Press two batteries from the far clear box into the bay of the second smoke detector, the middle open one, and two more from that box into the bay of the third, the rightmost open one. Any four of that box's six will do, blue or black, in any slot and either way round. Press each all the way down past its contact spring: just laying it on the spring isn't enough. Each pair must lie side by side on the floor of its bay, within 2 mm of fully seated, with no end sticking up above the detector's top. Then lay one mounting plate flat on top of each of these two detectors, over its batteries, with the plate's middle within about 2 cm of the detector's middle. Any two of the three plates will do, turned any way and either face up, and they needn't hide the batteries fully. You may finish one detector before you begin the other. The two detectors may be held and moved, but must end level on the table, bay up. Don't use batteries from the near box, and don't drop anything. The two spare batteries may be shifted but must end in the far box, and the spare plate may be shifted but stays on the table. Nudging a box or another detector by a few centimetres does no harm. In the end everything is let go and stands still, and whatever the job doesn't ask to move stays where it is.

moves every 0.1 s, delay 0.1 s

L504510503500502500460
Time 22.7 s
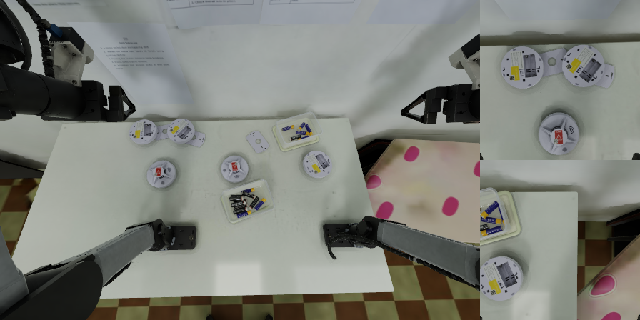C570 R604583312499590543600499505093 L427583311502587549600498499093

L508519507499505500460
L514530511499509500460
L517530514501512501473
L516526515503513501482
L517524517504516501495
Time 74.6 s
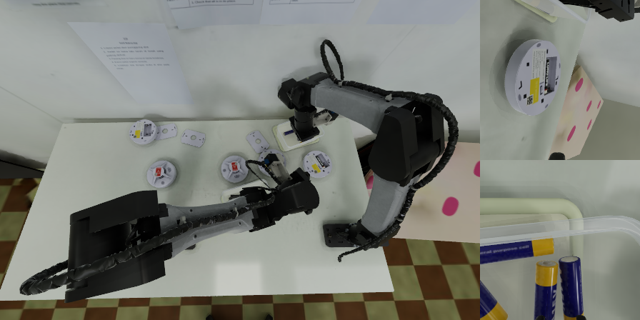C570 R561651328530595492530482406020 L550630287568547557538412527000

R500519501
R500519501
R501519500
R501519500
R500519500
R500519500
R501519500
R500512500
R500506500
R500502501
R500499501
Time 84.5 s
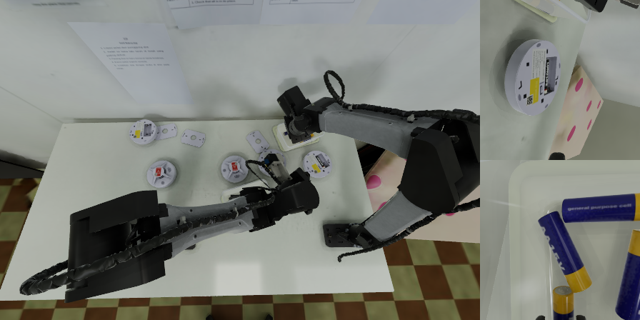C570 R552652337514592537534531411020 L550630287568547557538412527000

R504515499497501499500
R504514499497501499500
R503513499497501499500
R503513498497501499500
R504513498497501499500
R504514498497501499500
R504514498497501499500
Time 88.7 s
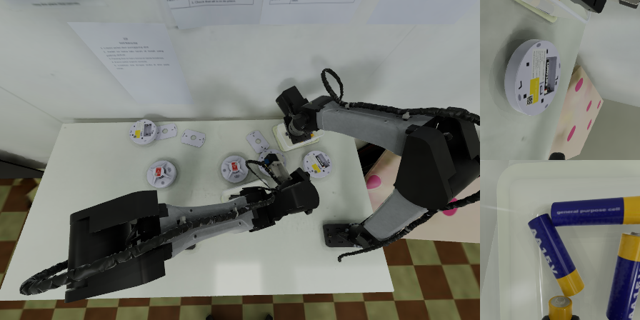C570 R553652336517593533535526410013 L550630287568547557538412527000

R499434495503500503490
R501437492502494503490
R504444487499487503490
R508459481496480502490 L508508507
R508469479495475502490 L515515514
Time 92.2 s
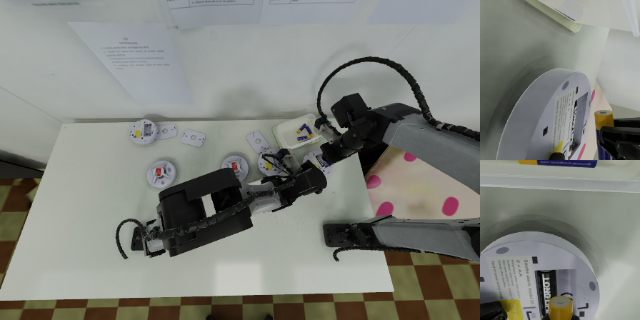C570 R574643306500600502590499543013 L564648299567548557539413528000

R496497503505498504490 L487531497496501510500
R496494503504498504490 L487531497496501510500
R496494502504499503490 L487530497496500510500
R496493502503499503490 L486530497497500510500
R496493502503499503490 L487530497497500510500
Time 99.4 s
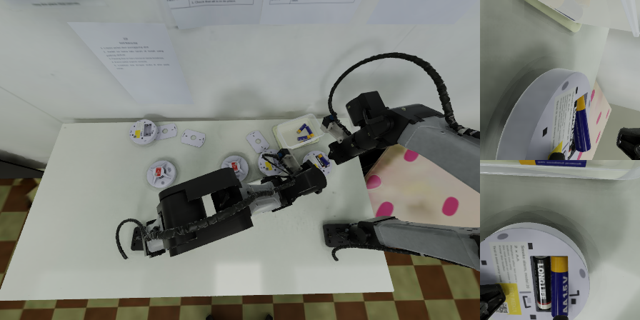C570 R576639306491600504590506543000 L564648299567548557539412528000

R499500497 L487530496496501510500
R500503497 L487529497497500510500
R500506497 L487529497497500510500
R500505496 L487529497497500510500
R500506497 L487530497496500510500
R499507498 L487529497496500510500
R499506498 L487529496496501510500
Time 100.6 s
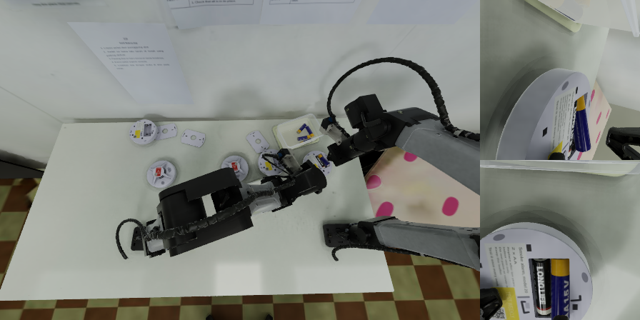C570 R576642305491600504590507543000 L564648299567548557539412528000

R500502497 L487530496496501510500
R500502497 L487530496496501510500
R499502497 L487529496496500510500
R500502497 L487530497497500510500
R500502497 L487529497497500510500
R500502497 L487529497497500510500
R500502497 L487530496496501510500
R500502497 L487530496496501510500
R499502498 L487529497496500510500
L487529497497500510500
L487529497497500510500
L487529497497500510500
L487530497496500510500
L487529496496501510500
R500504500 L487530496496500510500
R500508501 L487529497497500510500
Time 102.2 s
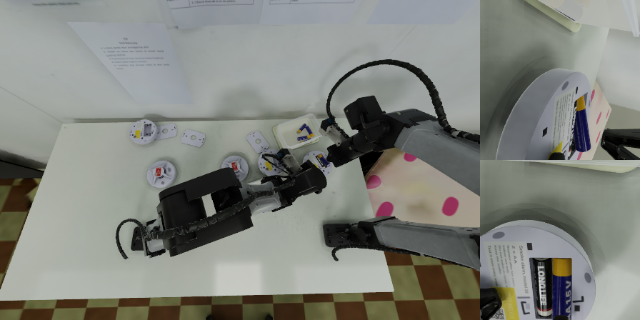C570 R576642304491599503590507544000 L564648299567548557539412528000

R500512501 L487529497497500510500
R500513502 L487530496496500510500
R500513499499500499500 L487530496496501510500
R501514496496500499500 L487530496496501510500
R501515490494499498500 L487530497496500510500
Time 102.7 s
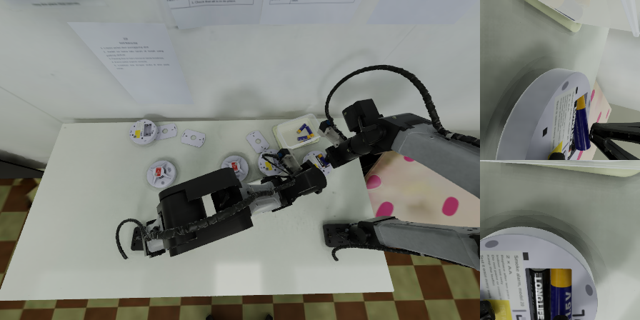C570 R576645305490599506590507544000 L564648299567548557539412528000

R501517486492499498500 L487529497497500510500
R501517484492499498500 L487530497497500510500
R503517484491499497500 L487529497497500510500
R505518482491499496500 L487530496496500510500
R505515485492499495500 L487530496496500510500
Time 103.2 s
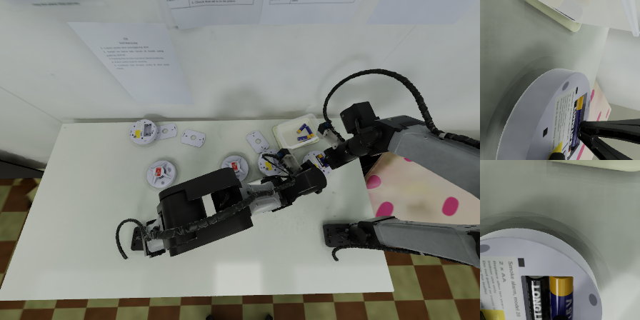C570 R576647304490599504590507544000 L565648299567548557539412528000

R506515484492499495500 L487530496496500510500
R506515484492499495500 L487530496496500510500
R505515484492499496500 L487530496496500510500
R505515484492499496500 L487529496496500510500
R505515484491499496500 L487529496497500510500
R505515484491499496500 L487529496497500510500
R505515484492499496500 L487529496496500509500
R505515484492499496500 L487529496496500510500
R505515484492499496500 L487529496496500510500
R504510489494500497500 L491519498498500507500
R503506494496500498500 L494509500499500503500
R502501499498500499500 L498499502500500501500
R501497504501501500500 L502489503501500498500
R500485503 L494482497
R500474503 L486474491
R498458506500505500524 L470463485499496502540
R497447509501509501524 L457451481498492504540
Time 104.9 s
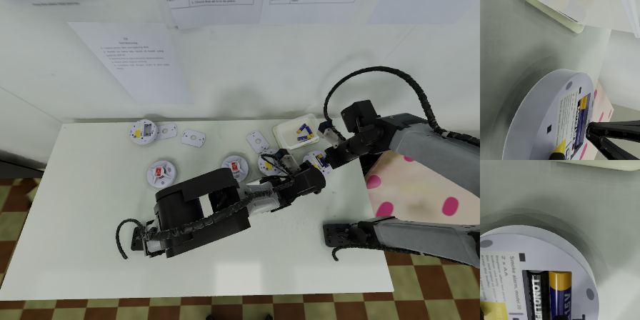C570 R576645305490599504590507544003 L562647298566550556541414529007

R496456511500514502516 L453453491497489505540
R495470508498517502500 L454461500497488504540
R494482507497518502500 L454472509497487505533
R493488510497519502500 L452482514496486507514
R492492514497520502500 L451483520496485507500
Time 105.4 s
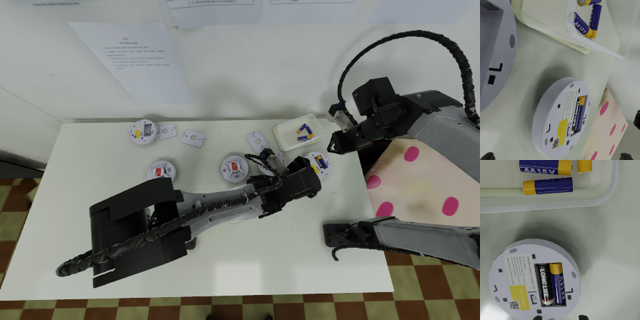C570 R575631310489599507595509530023 L545638295553562558549422539079

R491493516498519503500 L455481520497485505500
R490494517499520503500 L456479520497485505500
R490493518500521503500 L457478519496485505500
R490494517500519502500 L463476518497486504500
R490494519501519502500 L465472520498486504500
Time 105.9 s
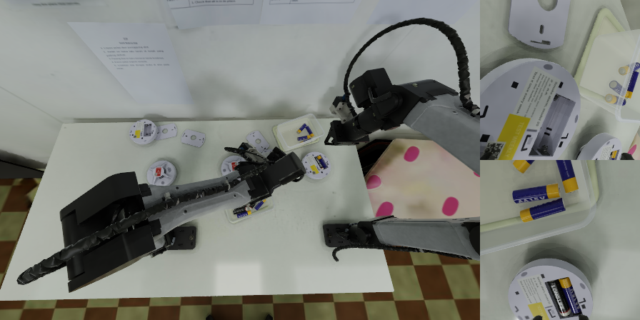C570 R573630315488599508599512509023 L528641301533574558554434553079

R490494521502520503500 L465472520498486504500
R491494520502519502500 L469472518499487503500
R491494522503520502500 L466473518498487504500
R490494524503521502500 L464474518497486505500
R491494522503518502500 L468475517498488504500
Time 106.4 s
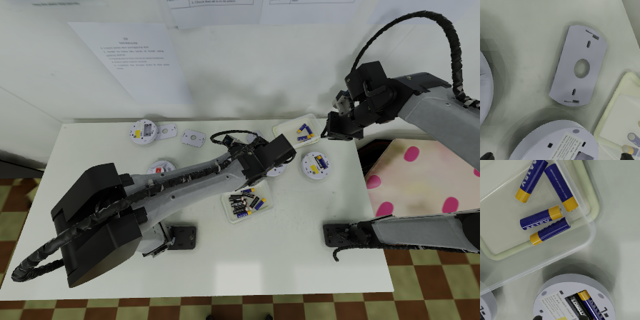C570 R570629320487599510598515485023 L512640307512584553552449568079

R491494523503519502500 L466477518497488505500
R491494524504520501500 L463482516495488507500
R492494523504519501500 L468484515496489506500
R492494524504519500500 L466488515495489507500
R493494526504521500500 L464491514493489508500
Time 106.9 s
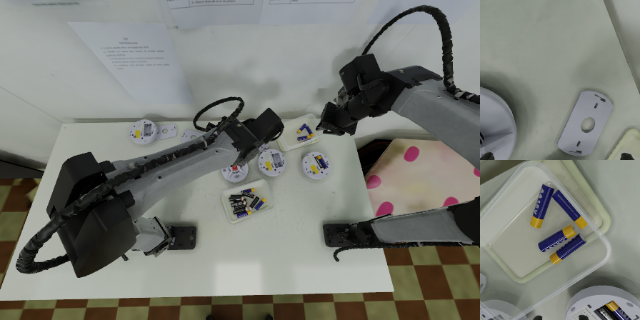C570 R567628325485598514592519465023 L498636314495588546546461580079

R493495525504519499500 L466491514493490507500
R493498526504519499500 L464489515493490507500
R493500527504520499500 L463490514493491507500
R492501528505520499500 L463490514492492508500
R494506525505517499500 L461491515492493508500
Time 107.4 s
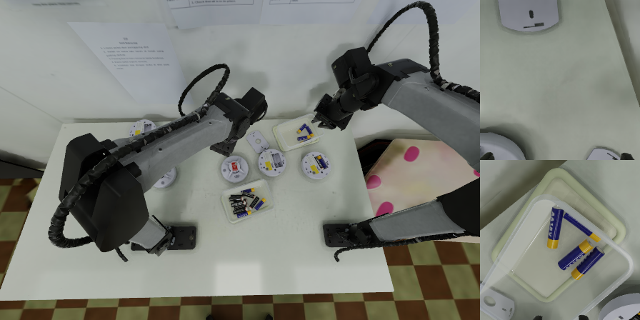C570 R564629332488598518582520447023 L484636321478592533536476590079

R495511521505515499500 L460491514492494507500
R497515519504513498500 L458491514492494507500
R498513515504510498500 L471490510495496505500
R499515510502507497500 L473494510495497505500
R500514507502505497500 L473497510496497505500
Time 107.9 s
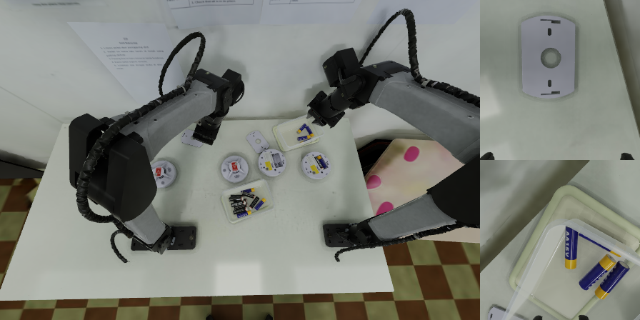C570 R562632337489597522574523436023 L468636327467593518528491596079

R501514506502503497500 L472499512496497505500
R501512505502502497500 L477496511498498504500
R501509505501502496500 L485499509499499503500
R501506506501502496500 L492502507501500503500
R501504505501502496500 L493505507501500503500
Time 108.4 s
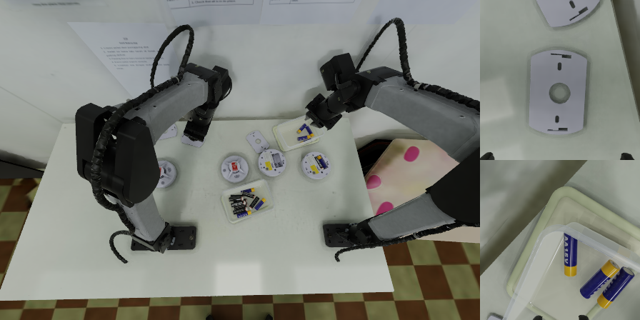C570 R562635337489597523572523435023 L460639329463593509524500597079

R501503505502502497500 L492505507502499503500
R500502505502501497500 L492503508503499502500
R501502505502501497500 L494502507504499502500
R501502504501501497500 L496503506504499502500
R501502504501501497500 L497505505504500502500
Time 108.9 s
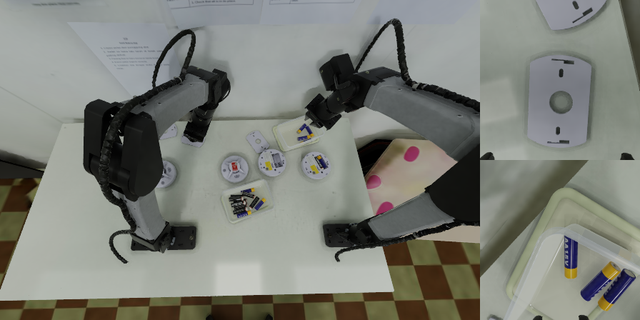C570 R561636338489597523572523435023 L458643330462592506523503597079

R501502504501502497500 L497505506504500502500
R501502504501502497500 L497503506504500502500
R501502504501502497500 L497499506504500502500
R501502504501501497500 L497497506504500502500
R501502504501501497500 L497496505504500502500
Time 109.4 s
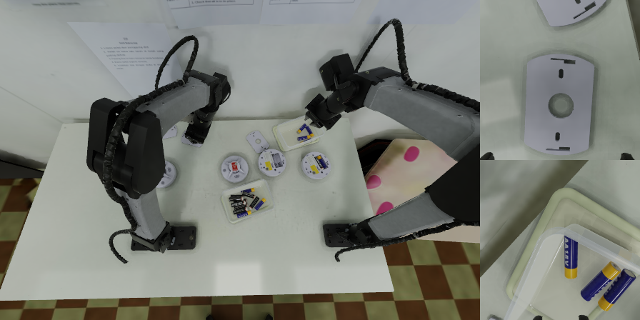C570 R561636338489597523572523435023 L458646330462592505523504597079

R501502504501501497500 L497495505504500502500
R501502504501501497500 L497495505504500502500
R501502504501502497500 L497495505504500502500
R501502504501501497500 L497495505504500502500
R500501504501501498500 L497495505504500502500
R500499504 L497496504504500502500
R500499504 L497496503503500501500
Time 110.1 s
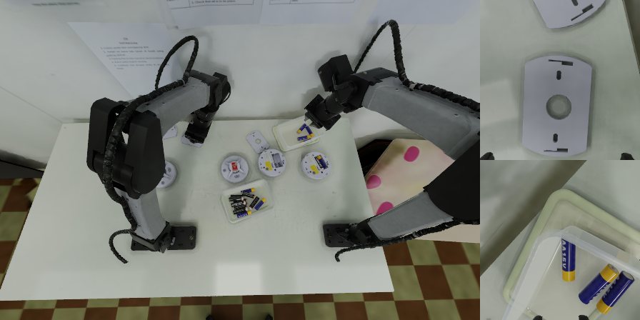C570 R562637338491597522572522435023 L458646330461592506523503597079

R500499504 L498496502
R500499504 L499495502
R500499504 L499495502
R500499504 L499495502
R500498503 L499495501
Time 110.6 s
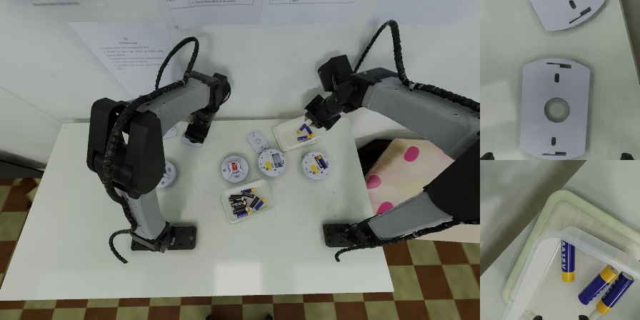C570 R562637338491597522572522434023 L458646331460592507523503597079

R499498503 L499495501
R499497503 L499495501
R499497503 L499495501
R499497503 L499495501
R499497502 L499495501
R499498502 L499495501
R499498502 L499495501
R499498502 L500494501
R499498502 L500494501
R499498502 L500495501
R499498502 L500495501
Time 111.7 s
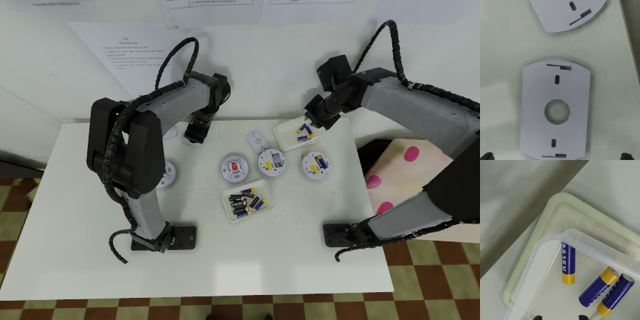C570 R562637338492597523572521434023 L457646331460591507523503597079

R500508500 L501495501
R501518498501499500500 L501495501
R501530497 L501495501
R502537495 L501495501
R501528498 L501495501
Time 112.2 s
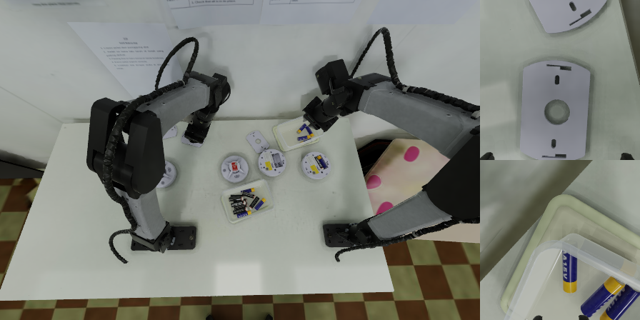C570 R562640339492597525572523435023 L457646331460591507523503597079

R500524500 L501495501
R499520500 L501495501
R500518498 L500497501
R501518496
R501517496
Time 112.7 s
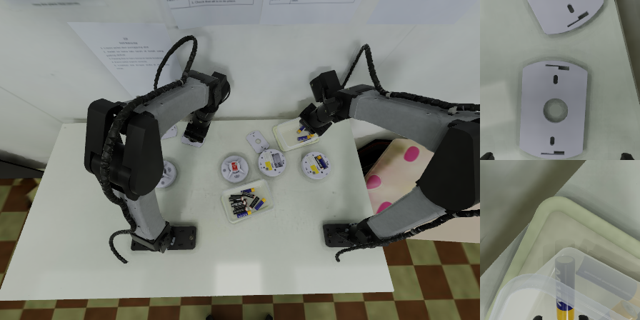C570 R561649339492597525572523435023 L457645331460591508523501597079

R501514496
R502514495
R502514494
R502514494
R502516493
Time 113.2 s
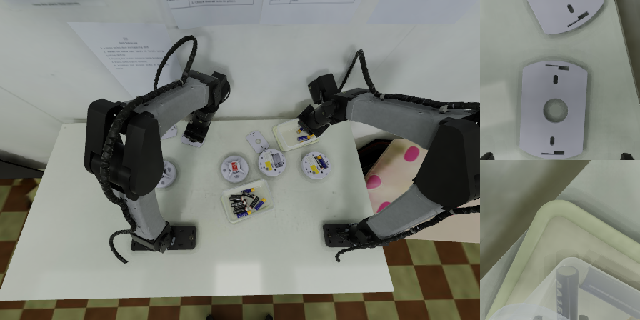C570 R561652340491596526572524435023 L457645331460591508523501597079

R502516493
R502515493
R503512493
R503509494
R503508493
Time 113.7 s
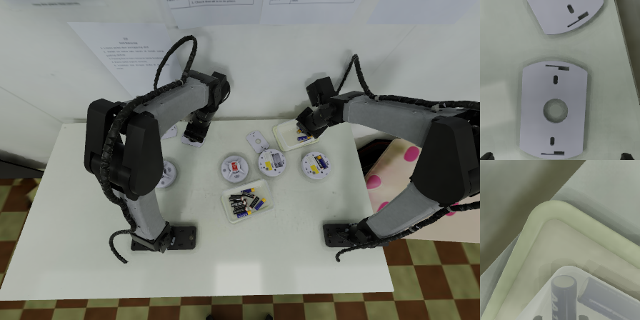C570 R561654340491596526572524435023 L457645331460591508523501597079

R503508492
R503508492
R503508492497500499500
R503508492497500499500
R503508491497499499500
R503508492497499499500
R503508492497499499500
R503508492497500499500
R503508491497500499500
R503508492497500499500
R503508492497499499500
R503508491497499499500
R503508491497499499500
R503508491497500499500
R503508491497500499500
R503508492497499499500
R503508492497499499500
R503508491497499499500
R503508491497500499500
R503508492497500499500
R503508492497500499500
R503508491497499499500
R503508491497499499476
R503508491497499499476
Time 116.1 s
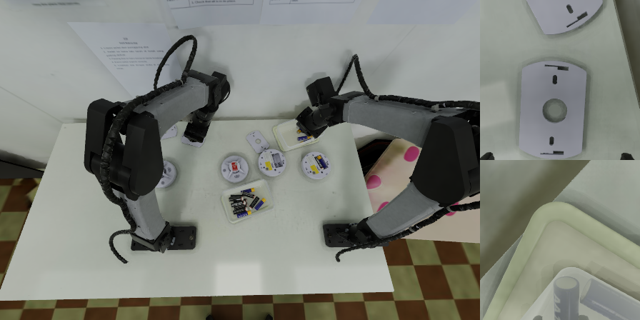C570 R561654340491596526572524435018 L457645331460591508523501597079

R503508491497500499488
R503508492497500499488
R503507492498500499487
R503507492
R503508492
R503507492
R503507492
R503507492497499499490
R503507492497499499490
R503507492
R503507492
R503507492497499499490
R503507492
R502497495 L509497493503503498460
R502486497 L518494486506507496460
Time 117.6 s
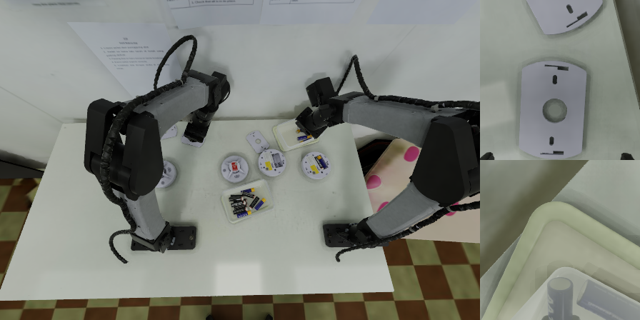C570 R561655340491596526572524435013 L457645331460591508523501597079

R502474497 L525491479509513492460
R502463498 L533488477511517489460
R501451501 L532490483511517487469
R502442501 L530495489510516487494
R503436501503500501490 L526499491508515488500
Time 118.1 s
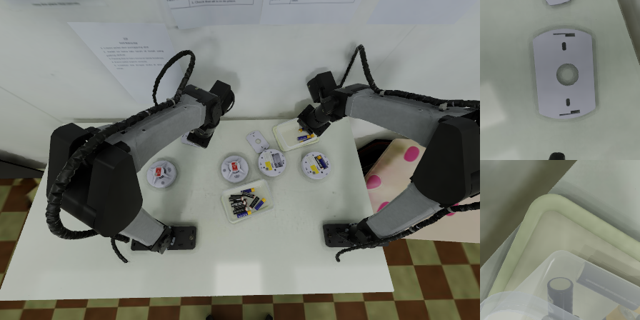C570 R561651339493598521573519434013 L463641323468592522535490593000

R497438493504495499490 L527501490507516487500
R492444482503490497490 L529498489508518486500
R491456479502489496490 L526497492507516487500
R484468474502484495490 L528496491507518486500
R481478473503481493490 L530497491508519485500
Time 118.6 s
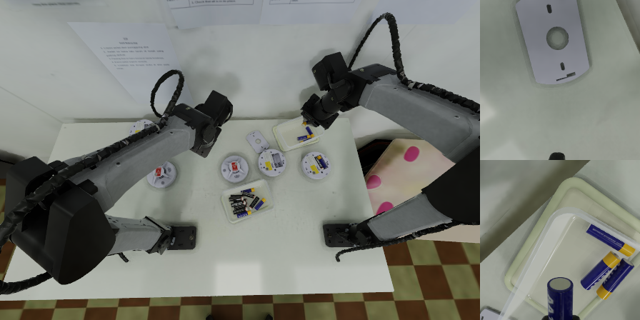C570 R558633335493597522579519441013 L469639318486593535550476583000

R479484471505478492490 L532497486507522484500
R479489469505477492490 L534495486508523482500
R482491471506477492490 L535493488508524481500
R483490476508477493490 L535493488507525481500
R482489479509477494490 L536493487507526481500
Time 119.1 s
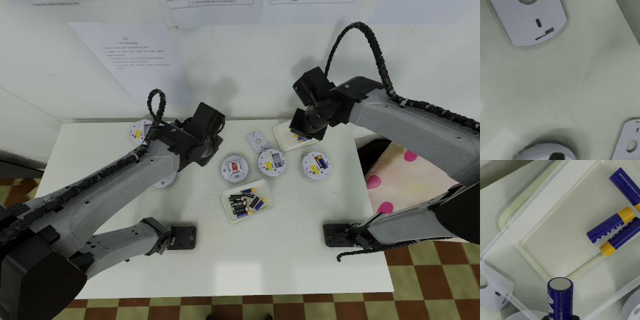C570 R548633323497598521594510467013 L475637312510590542562461569000

R480488480510477495490 L536492487507526481500
R478488481511477496490 L536492485506526480500
R478489480512476496490 L536490485506526480500
R476492479512476497490 L535489485505526480500
R474494478512477497490 L535488484505525480500
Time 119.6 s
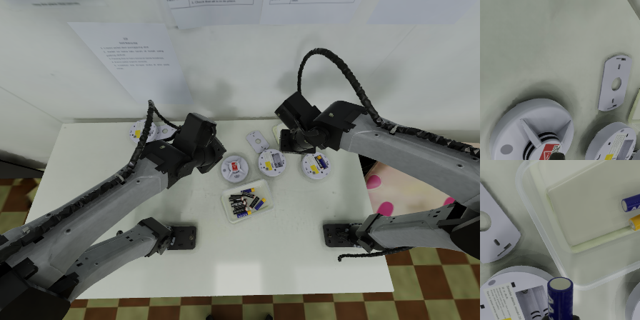C570 R539634311498597526600502499013 L484636305537584540569446549000

R481492488510484499490 L528489489504519484500
R485498494510488501490 L529489487504520484500
R489502498509490502490 L528488486504520483500
R492502499508492502490 L525489487504517485500
R491498502507495503490 L524488486504516486500
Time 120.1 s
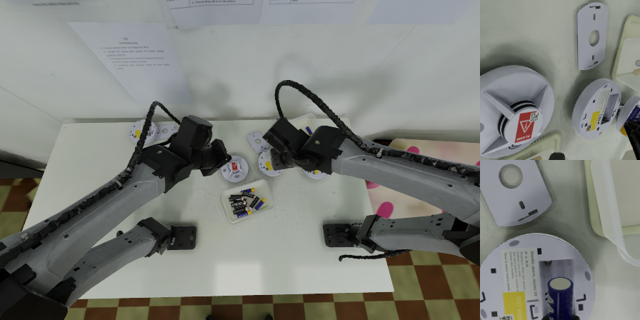C570 R534639304497595531598497519013 L491634301555577531569437535000

R491495506507497505490 L524487488504515486500
R494495507506499504490 L524488487504514487500
R496496506504499504490 L522490487503513488500
R496494505504500503490 L519491489503511490500
R496494505504500503490 L518491489503511490500
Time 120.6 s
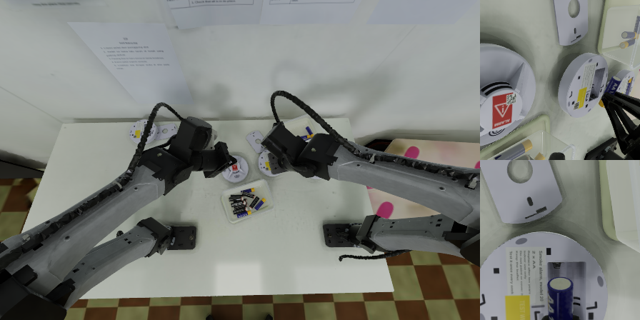C570 R532642303495594534597497524013 L495632298566571524566429527000

R497494504503500503490 L518491489503510491500
R498493504503500502490 L518492489503510491500
R498493503503500502490 L518492489503510491500
R498493503503500502490 L516492491503509492500
R498493503503500502490 L513493492503507493500
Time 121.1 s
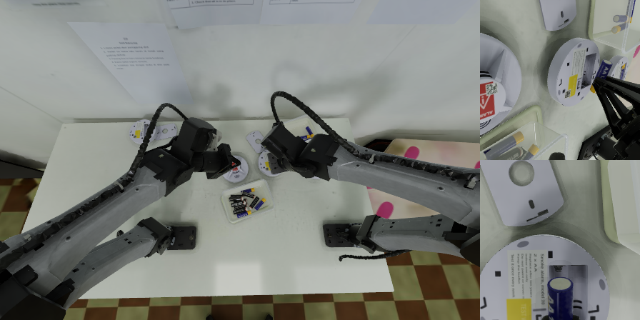C570 R532642304494594534597497524013 L498631296571568520564426522000

R498493503502500502490 L512494494502506494500
R498493503502500502490 L511495494502506494500
R498493503502500502490 L510495495502505494500
R498493503502500502490 L510495495502505494500
R498493503502500502490 L510495495503505494500
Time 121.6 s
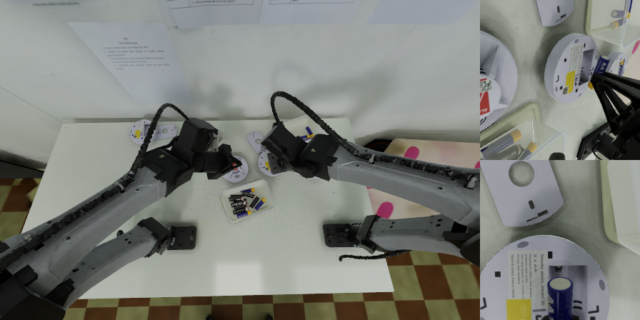C570 R532642304494594534597497524013 L499631295572567519564426522000

R498493503502500502490 L510495495503505494500
R498493503502500502490 L510495495502505494500
R498493503502500502490 L510495495502505494500
R498493503502500502490 L510494495502505494500
R498494502 L510494495502505494500
R499496502 L510494495502505494500
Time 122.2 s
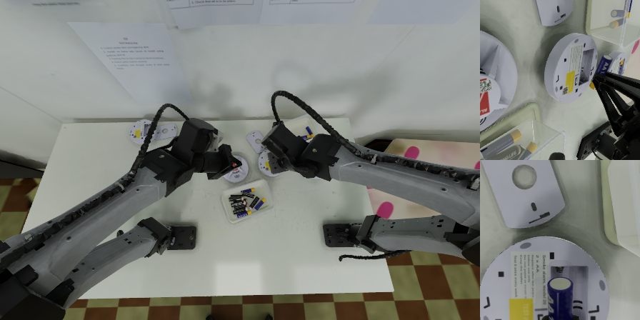C570 R532641304493593535597498524013 L499631295572567519563426522000

R499499501 L510495495502505495500
L510494496503505495500
L508496496502504495500
L507496497502504496500
L506497497502503496500
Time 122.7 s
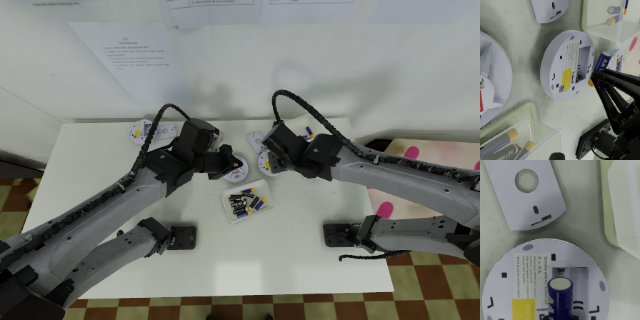C570 R531641304492593536597498524013 L500630295573566519563425520000

L506497497502503496500
L506497497502503496500
L506496497502503496500
L506496497502503496500
L506496497502503496500
L506496497502503496500
L506496497502503496500
L506496497502503496500
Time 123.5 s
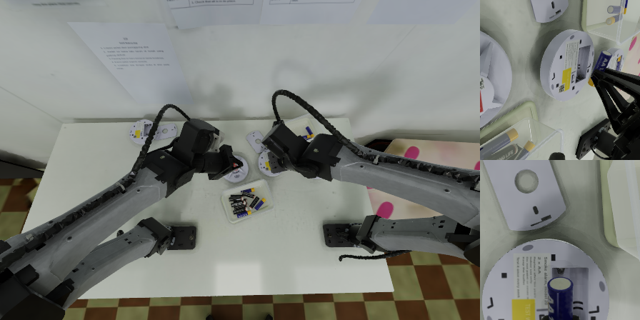C570 R531641304492593536597498524013 L500630295573565518562424520000

L505496498501503497500
L504497499501502498500
L502498500
L502498500
hold
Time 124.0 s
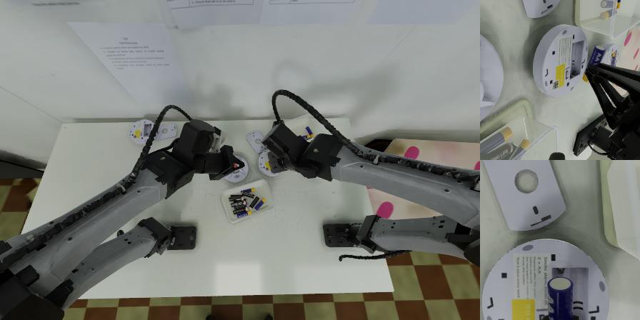C570 R531641304492593536597498524013 L501630294575563518561423518000

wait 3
R501505500
R501509500
R502511499
R504515497499501499490
R506518495
R506518495
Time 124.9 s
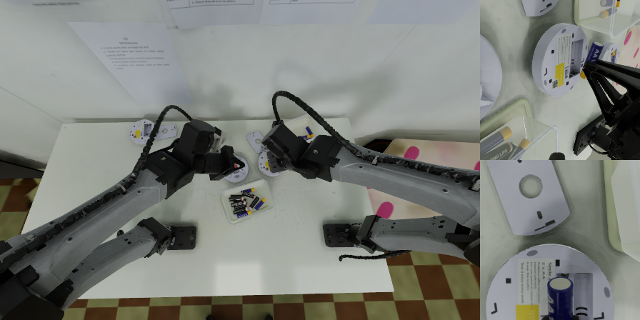C570 R531641305491592538597500524013 L501630294576563517561423518000

R505518495
R505517495
R504516495498502498490
R504514495498501498490
R504513495498501497490
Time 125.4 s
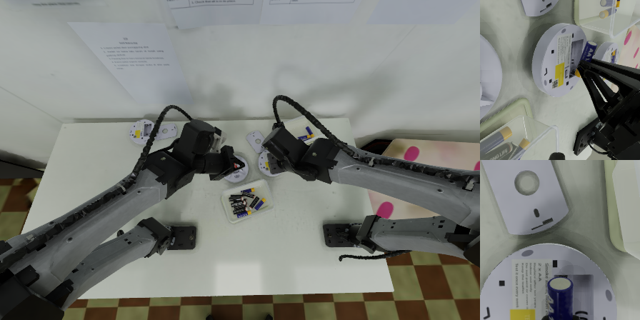C570 R531643305490592538597500524013 L501630294576563517561423518000

R505513494498501497490
R505512494498501497490
R505512494497501497490
R506513494497501497490
R506513494497500497490
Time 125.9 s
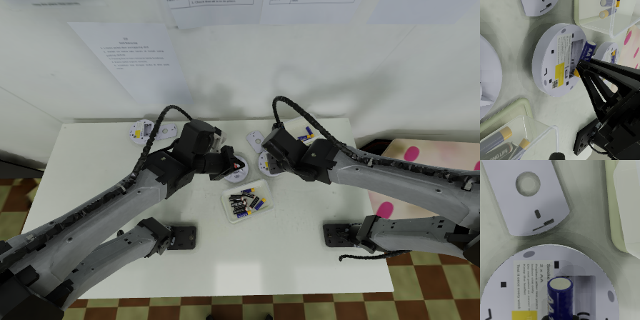C570 R531643305490592539597501523013 L501629294576563517561423518000

R506513494497500497490
R506513494497500497490
R506512494497500497490
R505512495497500497490
R505511495498500497490
R504509496
R504508496
R503507496
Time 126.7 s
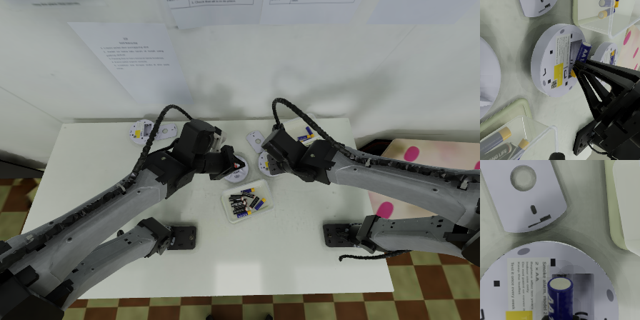C570 R531645304491592538597500523013 L501629294576563517561422517000

R503507496
R503507497
R503507497
R503507497
R503507497
R503507497
R503506497
R503505497
R501502498
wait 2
